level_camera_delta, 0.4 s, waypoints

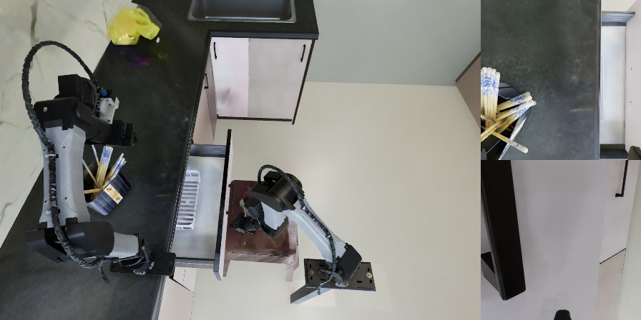R -43 1074 360, -75 65 12, 66 75 -4, 0. L -351 596 453, 1 90 44, 100 0 -4, 93. Camera 907, -1 84 54, 100 1 0

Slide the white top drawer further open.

R457504500502504499500 L517517507499510503500
